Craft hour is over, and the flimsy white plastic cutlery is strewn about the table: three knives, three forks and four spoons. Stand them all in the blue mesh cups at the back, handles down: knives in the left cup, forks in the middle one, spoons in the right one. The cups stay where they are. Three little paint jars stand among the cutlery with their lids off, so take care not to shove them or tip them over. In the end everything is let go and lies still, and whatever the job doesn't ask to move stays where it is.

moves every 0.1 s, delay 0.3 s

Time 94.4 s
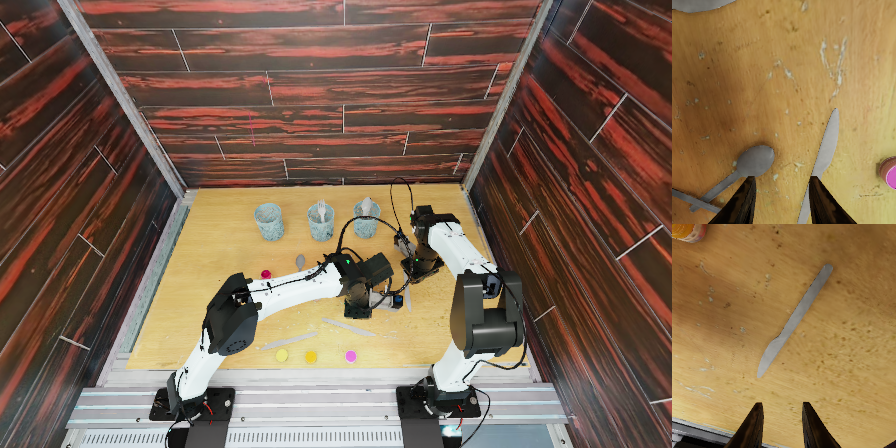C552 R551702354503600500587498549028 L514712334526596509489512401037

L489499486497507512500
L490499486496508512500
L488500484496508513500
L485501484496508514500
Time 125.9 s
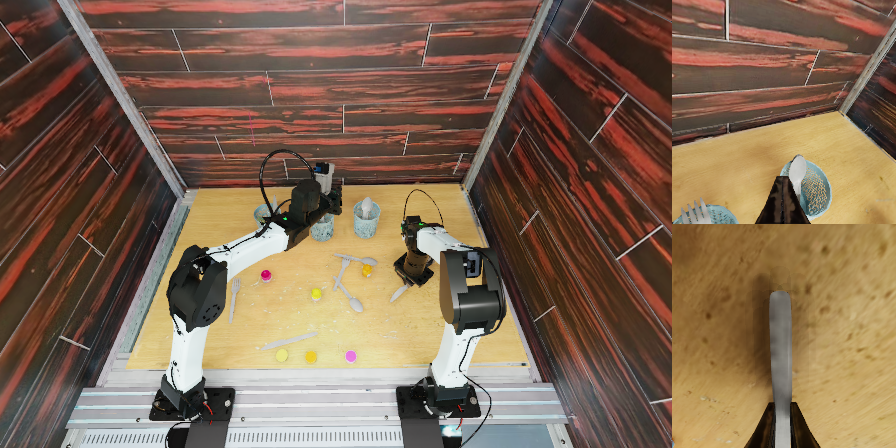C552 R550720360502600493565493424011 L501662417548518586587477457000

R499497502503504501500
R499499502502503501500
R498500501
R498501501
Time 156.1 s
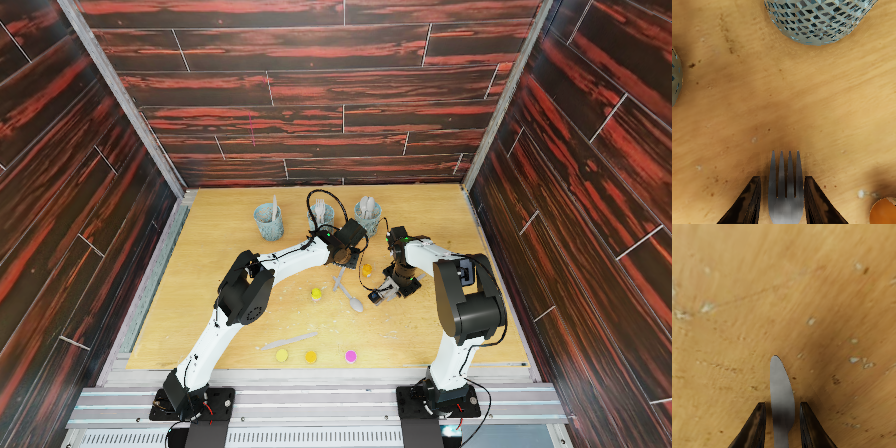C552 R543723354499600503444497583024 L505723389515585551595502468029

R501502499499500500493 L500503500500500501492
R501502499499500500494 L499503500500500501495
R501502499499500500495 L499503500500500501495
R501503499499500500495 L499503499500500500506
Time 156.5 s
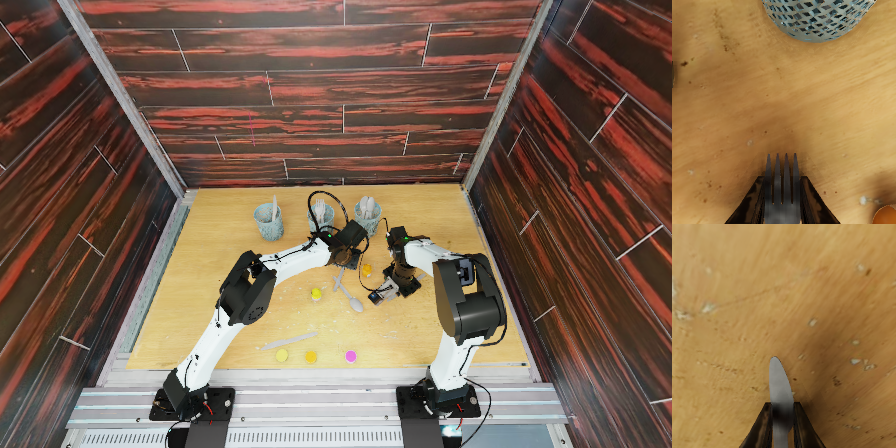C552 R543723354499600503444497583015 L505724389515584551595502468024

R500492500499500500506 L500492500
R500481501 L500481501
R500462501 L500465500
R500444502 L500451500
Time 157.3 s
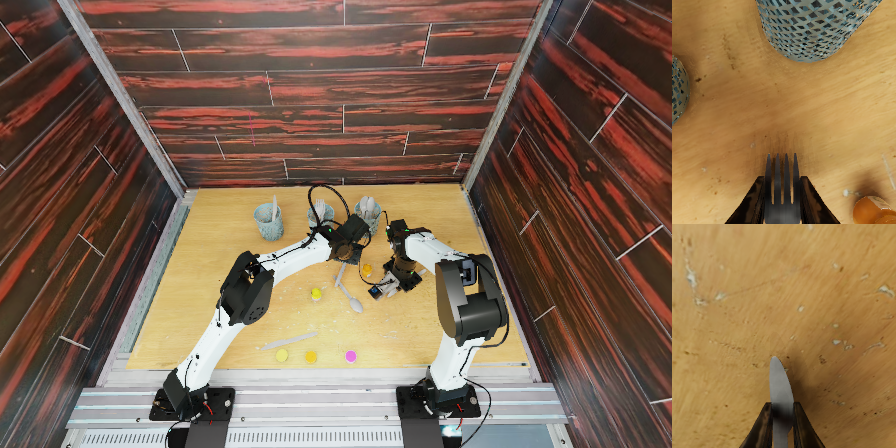C552 R543716356500600502443498582015 L507717391516584552595502468024

R501489498 L497484498
R501489500 L499484499
R500489501 L500483500
R500490503 L501483501
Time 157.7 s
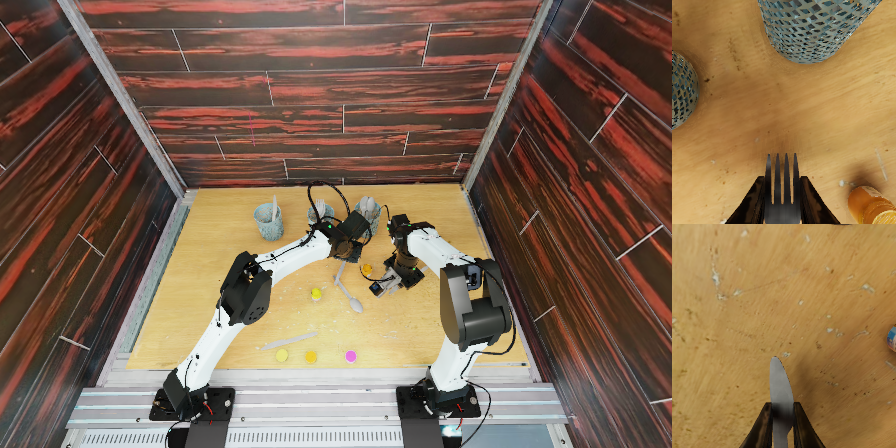C552 R543711354500600501443499582015 L506716390514585551595503468024

R500493502 L501484501
R500497502 L501485501
L501488501
L501494501
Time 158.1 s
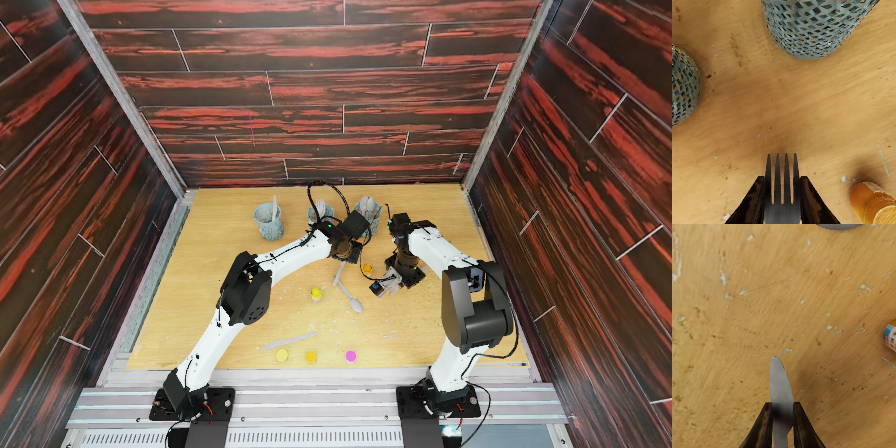C552 R543709354500600502443498582015 L505715389513586550595504468024

hold
L500504500
L500504500
L500504500
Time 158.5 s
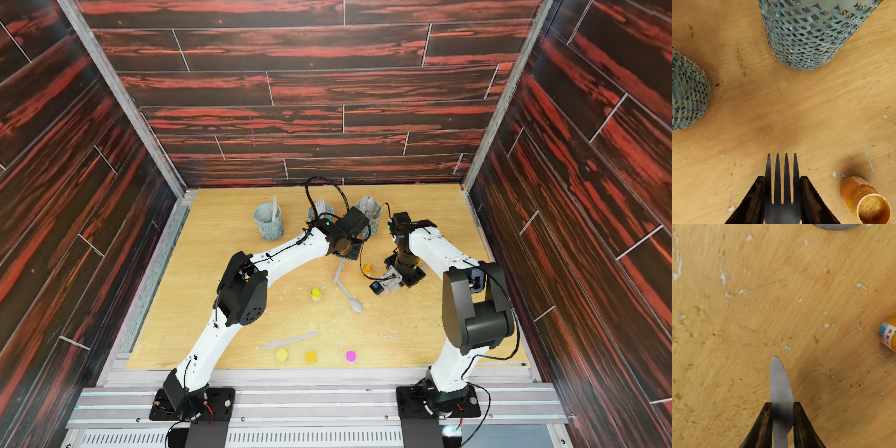C552 R543709354500600502443498582015 L506711390515584552595502468024

L500504500
L500504500
L500504500
L500504500
L500504500
L500504500
L500504500
L500503500
L500503500
L498492502
L497482505
L494465510507498500500
L490457514513495500500
L485454515518493501500
L483440519523492500500
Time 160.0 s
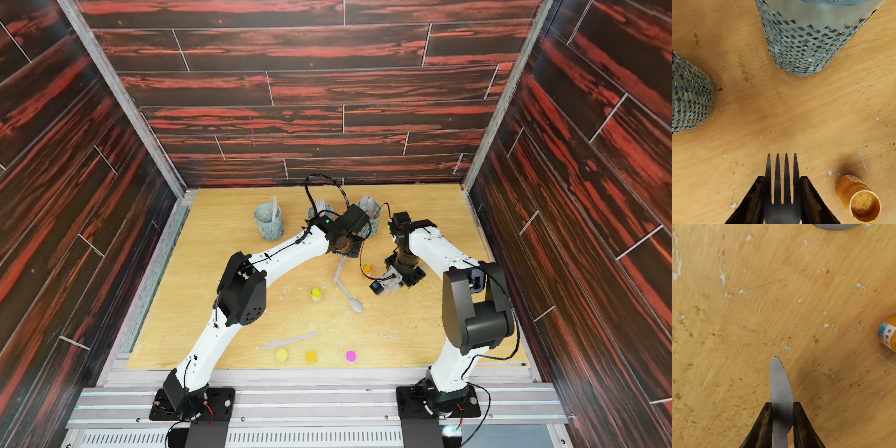C552 R543708354500600502443498582015 L507706391517583553595501468024

L484427524528492497500
L486422526530492496500
L486424526530492497500
L486428526530491497500
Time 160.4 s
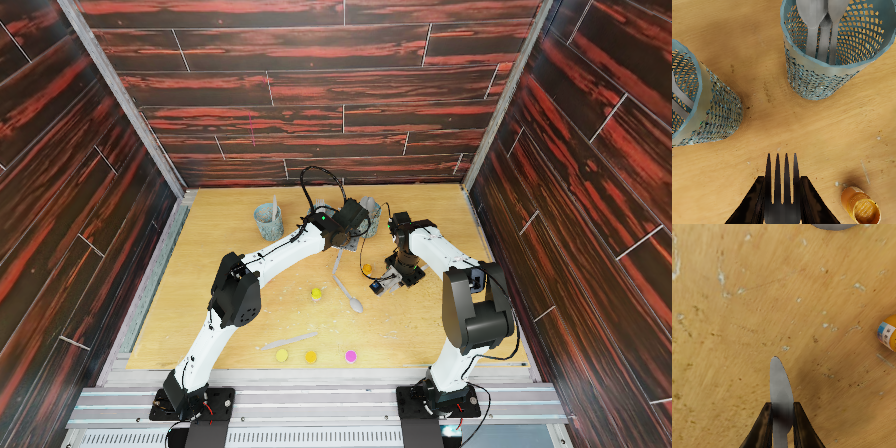C552 R543708355499600503443498582015 L503697395512575565596507474024

L484432527529491498500
L482432527529491498500
L483430533529491498500
L483428537530491497500
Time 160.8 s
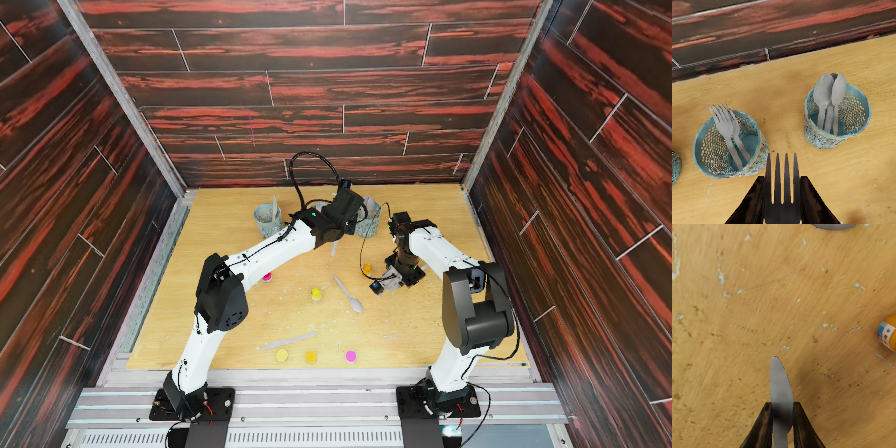C552 R543708355499600503443498582015 L500677403509555583598509483024

L480426545530491496500
L479425551531490496500
L480441552529491497500
L482465549525492499500
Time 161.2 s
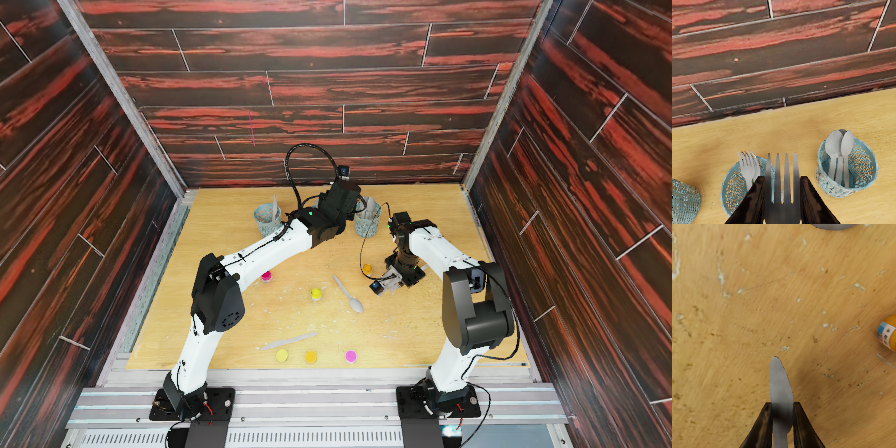C552 R543708355499600503443498582015 L498661412505533594599511491024

L486486541519494501500
L488500532520494501500
L489505524523493499500
L488515511523494498500
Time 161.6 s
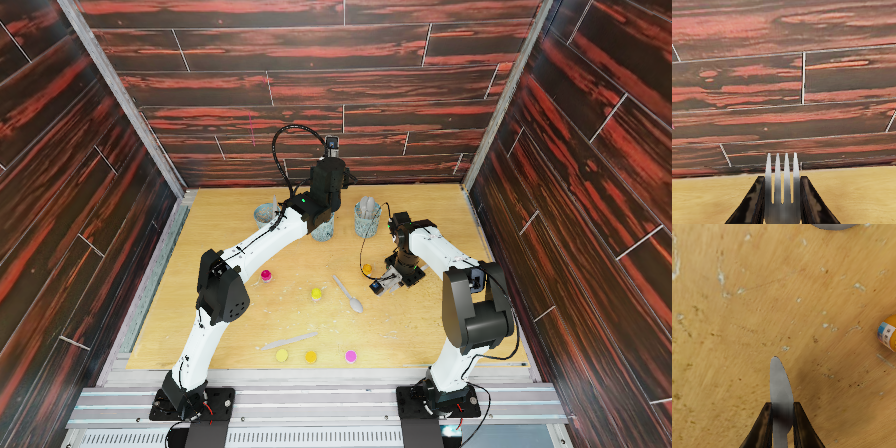C552 R543709355499600502443498582015 L492642428497506600600506503024

L487527501520494498500
L487536496514496499500
L487535496511497498500
L489524497509498498500
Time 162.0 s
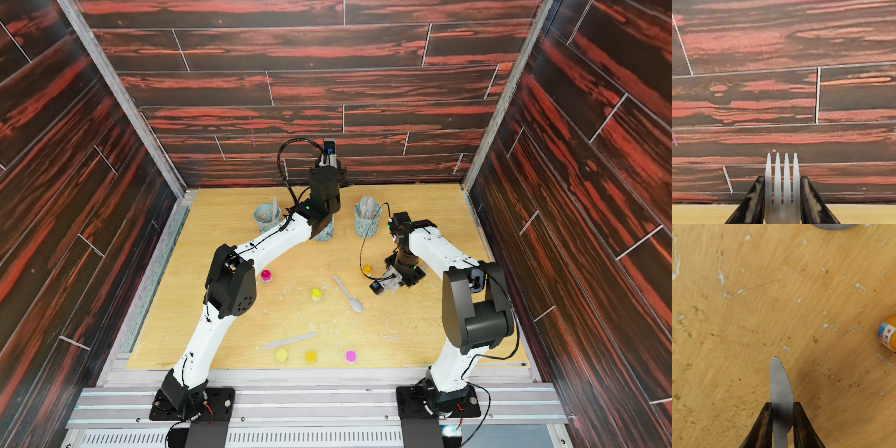C552 R543709355499600502443498582015 L489646434492488599599505509024

L491525495507499498500
L492530493504499499500
L493538491
L494541491
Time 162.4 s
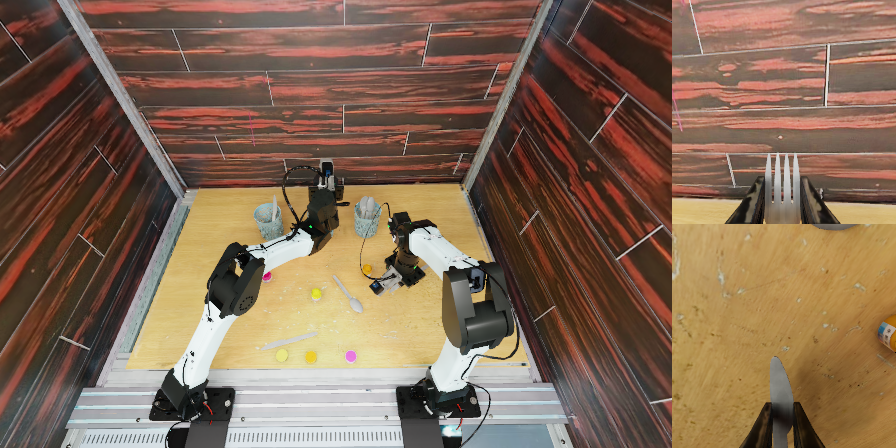C552 R543709355499600502443498582015 L486656432489481597599504512024

L496533493
L496530494
L497526494
L498525493
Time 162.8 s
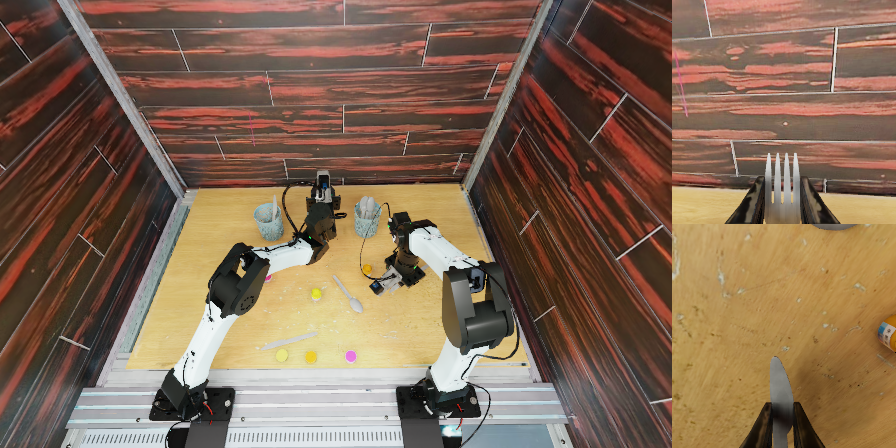C552 R543709355499600502443498582015 L483665430487479597599502513024

L499522495
L501522495
L502520495
L502521495
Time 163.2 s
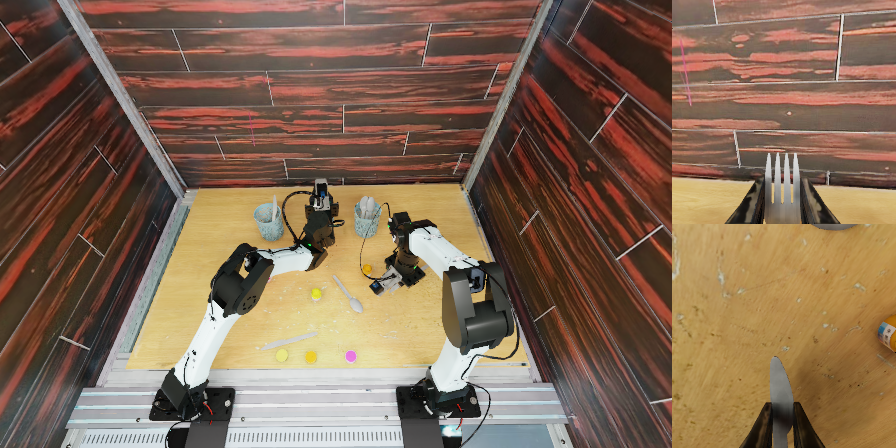C552 R543709355499600502443498582015 L482671428486478597599501514024

L502523495500501503500
L502521496499501503500
L501521496499501503500
L502520496499501503500
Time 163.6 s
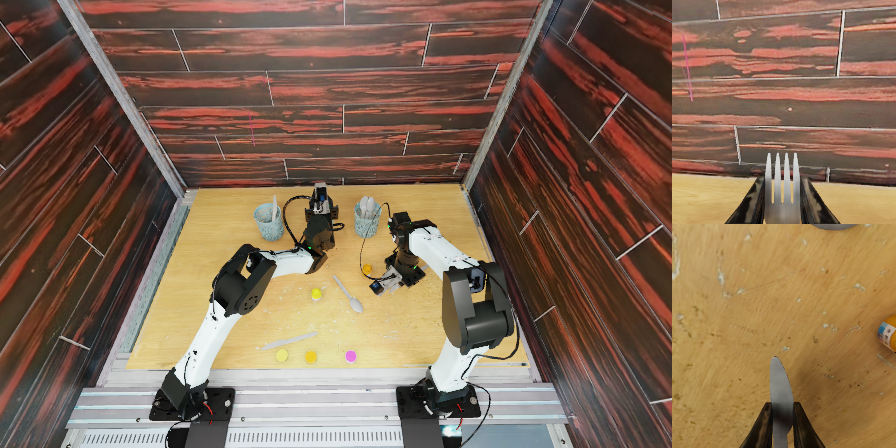C552 R543709355499600502443498582015 L482673427486477596599500514024

L502518496
L502518497499501503514
L502517498499501503511
L502515498499501503507
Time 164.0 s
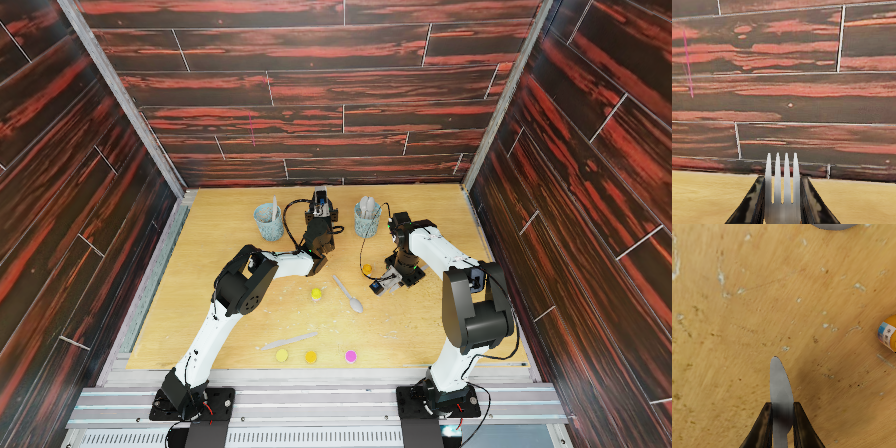C552 R543709355499600502443498582015 L482675427486477596599500514024

L502515498498501503500
L502514498498501503500
L502513499498501503500
L502509499
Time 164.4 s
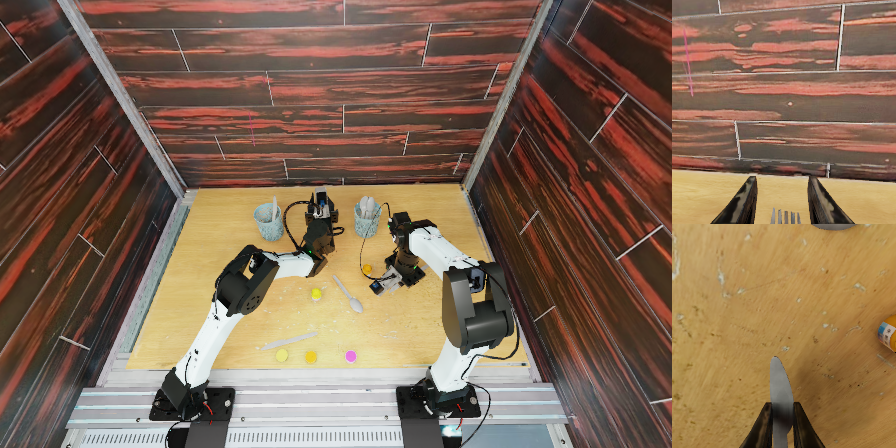C552 R543709355499600502443498582015 L482676426486476596599500514036

L501504499
L501499500
L501497500
L501497500
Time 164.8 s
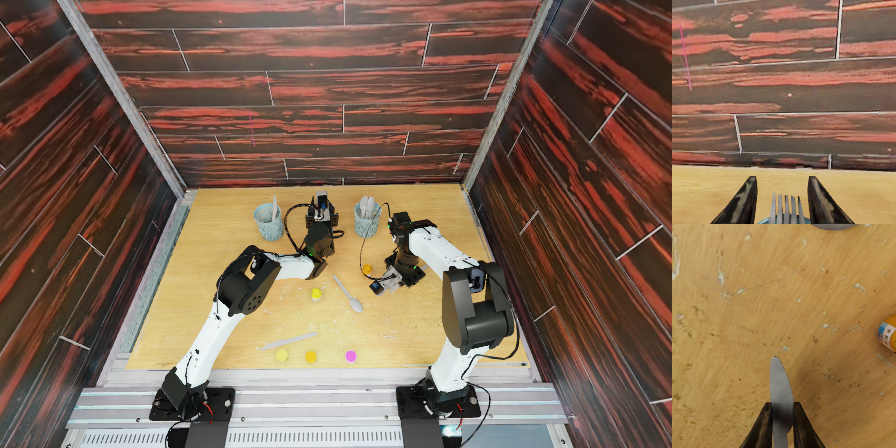C552 R543709355499600502443498582015 L482680426487478597599503514036

L501497500
L501497500
L500497500
L500498500
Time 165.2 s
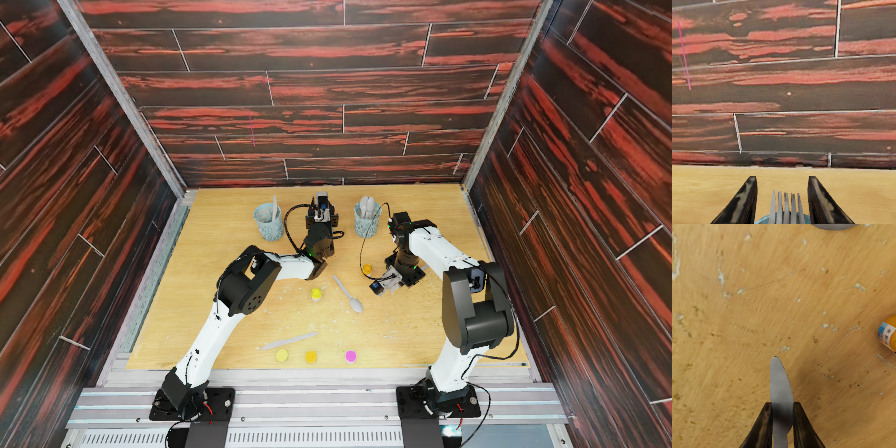C552 R543709355499600502443498582015 L482680426487478597599503514036

L500498500
L500498500
L500498500
L500498500
L500498500
L500498500
hold
L500498500
L500498500
L500498500
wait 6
R494492504 L500490496499501500500
R488484507 L501482491498502501500
R479476512500504504500 L500478480494505504500
R473472511499508508500 L500471472492508505500
R473474508497511511500 L500470470491509505500
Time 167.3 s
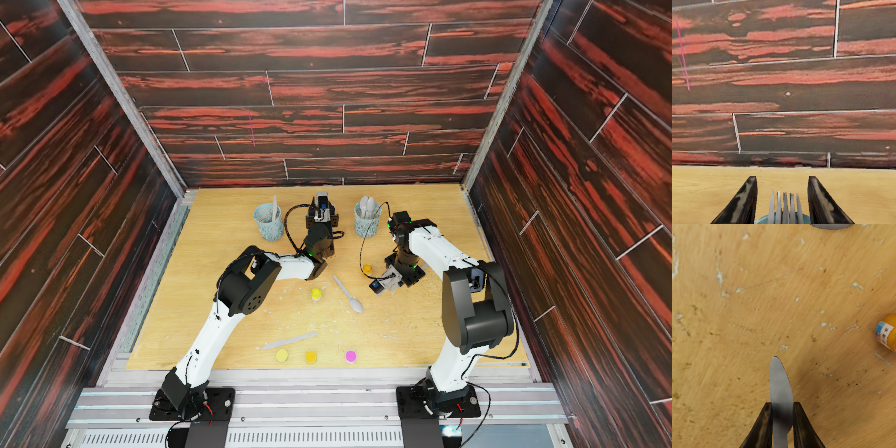C552 R542708356499600503443497582015 L482680426488479597599504513036

R472475507495512513500 L499478469490510505500
R469475506495512514500 L498493467488510506500
R469476506495512515500 L496506467486510508500
R468477505495513516500 L495512464485511509500
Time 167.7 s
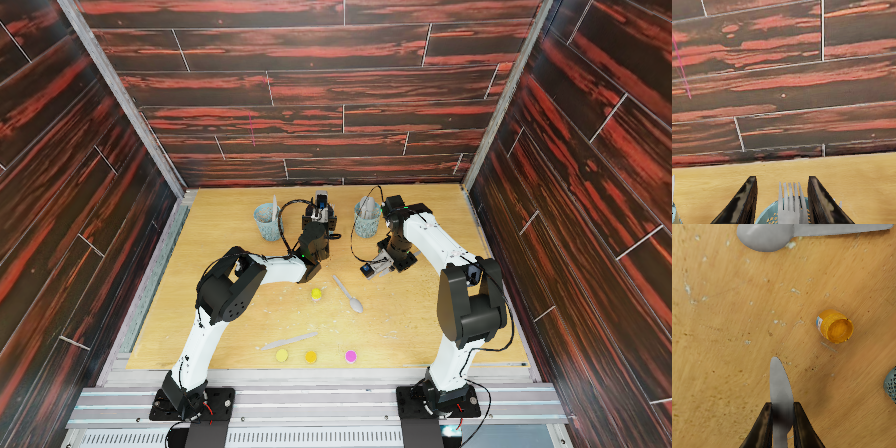C552 R534698363492599508448489585015 L482672417496485599599510506036

R470478506495514518500 L493513461484512509500
R475484503495512515500 L493510468487510507500
R474483505496512516500 L493510467487510507500
R473481507496513517500 L491514464486511508500
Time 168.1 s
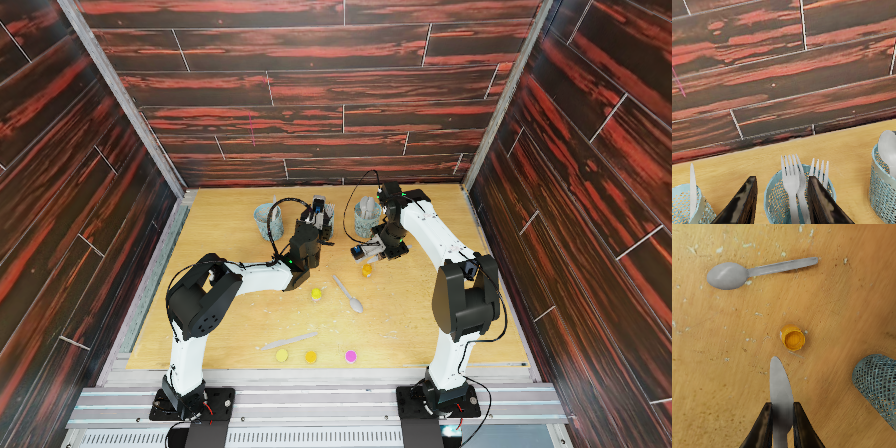C552 R525690368479597509459483590015 L481673406507498600598519494036

R475483508497512516500 L491517467486509508500
R473482510498512517500 L490517465486510508495
R471481511498513518500 L490517464485510508495
R473481512499511516500 L489520467486509508500
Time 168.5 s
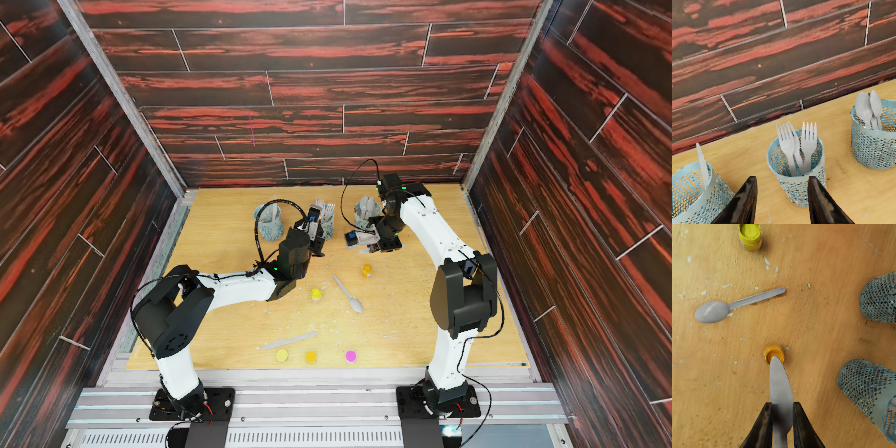C552 R519685371466594510472480594015 L478675395517512598595525481036

R470479515500512518500 L488520465486510509500
R469478517500513519500 L487522463485510509500
R472481516501511517500 L487522467486509509500
R471477518501512518500 L487522465486510510500
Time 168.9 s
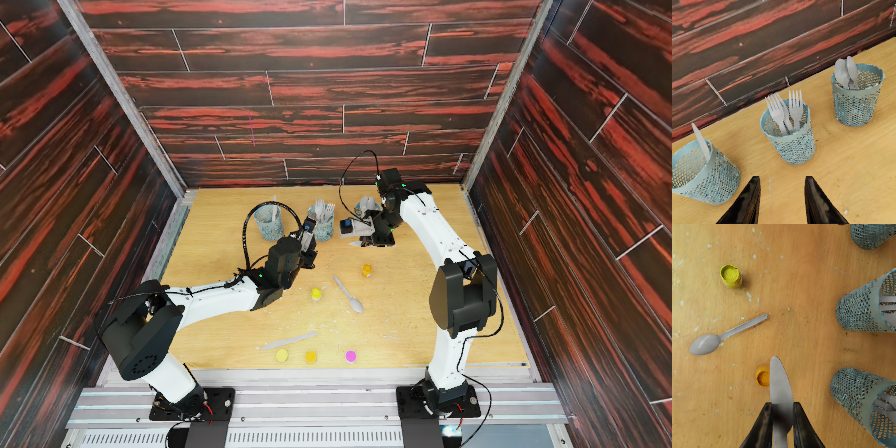C552 R512680373455589513486479597015 L476678385525525593590529468031

R469474520502513519500 L486523463485511510500
R472476518502511517500 L486523466486509510500
R470473519503512519500 L485524464486510511500
R469472520503513520500 L484525461485511511500
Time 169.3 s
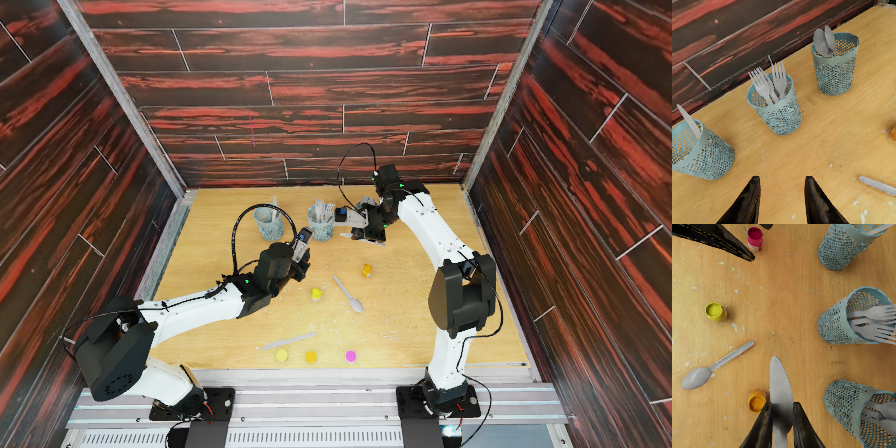C552 R505676377446582518500478598015 L473683374532538587585530456031

R473474517503511518500 L485525465486510511500
R471472517503511519500 L484525463485511511500
R468469518503512520500 L483526461485511512500
R472470516504511518500 L483525465486510511500
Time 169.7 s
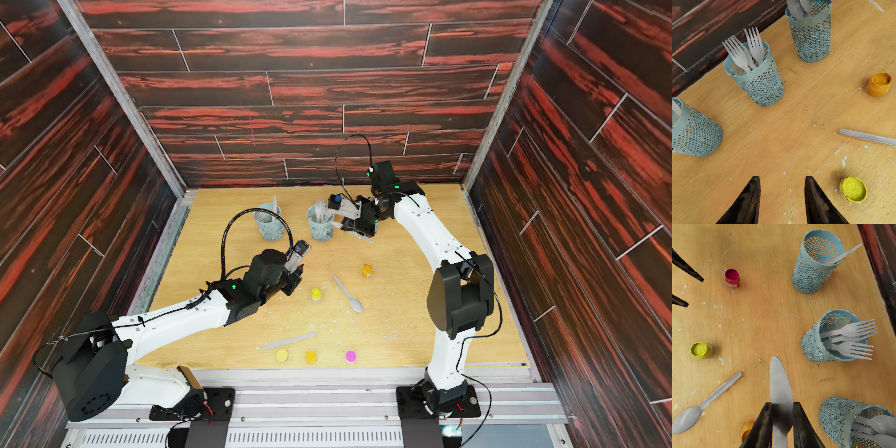C552 R497672383438574526515479597015 L469688364537551578577530444031

R468468517504512520500 L481525462486510511500
R466465520504513521500 L481526460485512512500
R471466519505512519500 L482524464486510510500
R469463522506513519500 L481524462485511511500
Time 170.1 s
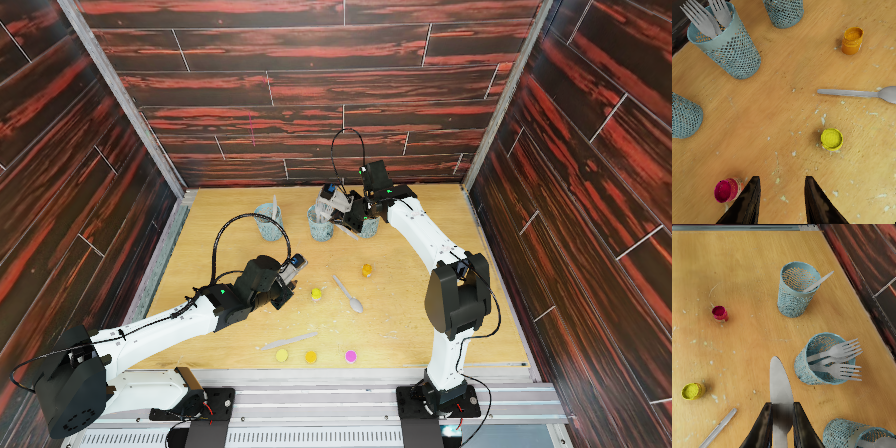C552 R489669387431565533528482594015 L465693354539563567568528433031

R468466525505514519500 L480526460484511512500
R473471524505513517500 L481523464486510511500
R470473527504514518500 L480524461485511511500
R470471531504516519500 L479525457484512511500
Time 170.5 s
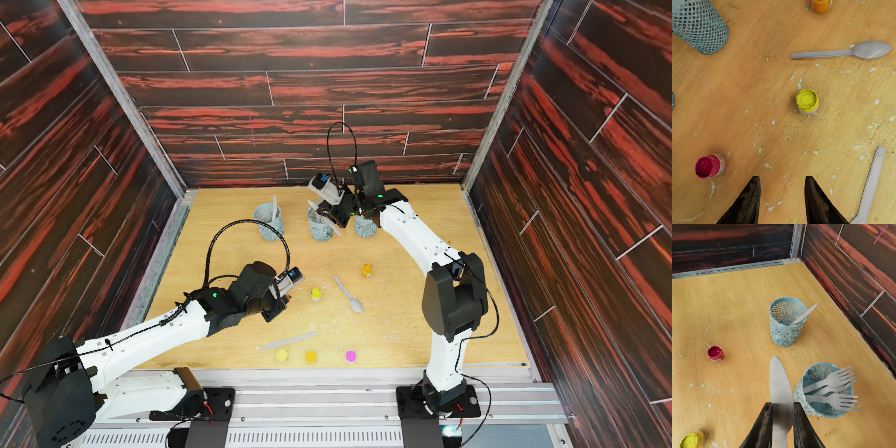C552 R480662391426554540540487591015 L461698343540574554559525423031

R474472529505515517500 L481522462486510510500
R472464530506516519500 L481522461485511511500
R472458533507518522500 L481521460484513512500
R478460529508515519500 L484518467486510510500
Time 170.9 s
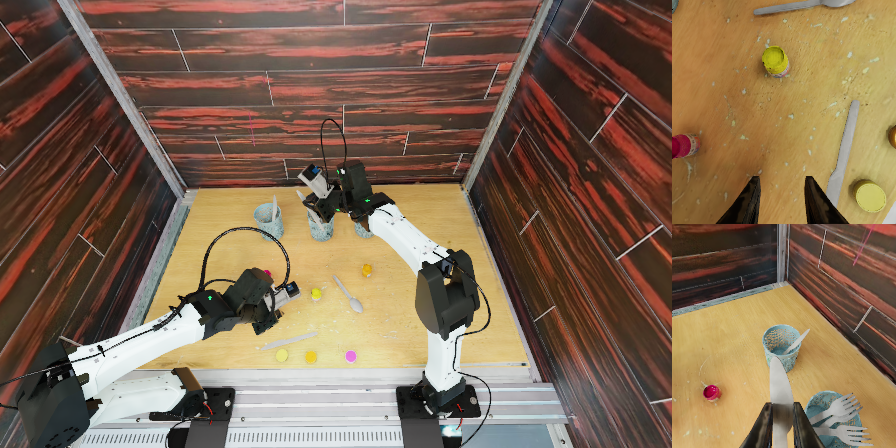C552 R470659396424545548551494586015 L457703333538583540549519415031

R478461529507516521500 L484516469484512511500
R479461530507517522500 L485515470482513512500
R477459533507520525500 L488512477486510510500
R476461532507521527500 L492505485491507507500
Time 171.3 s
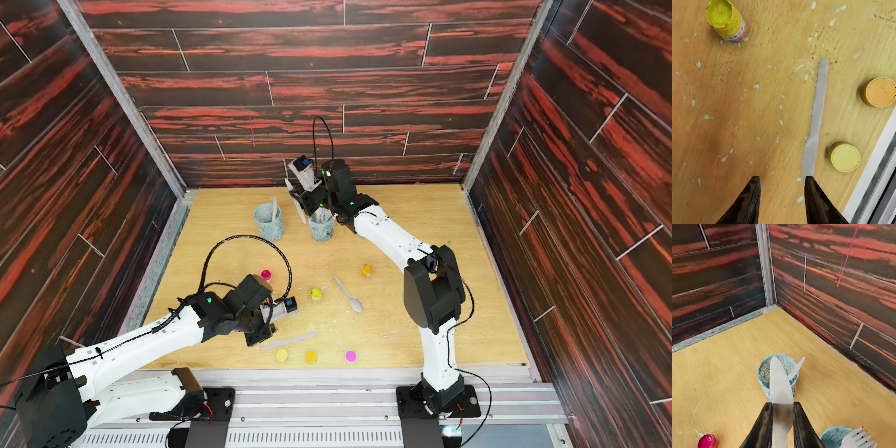C552 R461654403426534557561501579015 L453707323534590526538512408031

R476472528507516521500 L495500492495503503500
R477482524507512516500 L496499495497502502500
R478489524507508511500 L497500496497501502500
R478493523506506509500 L497500497497501502500
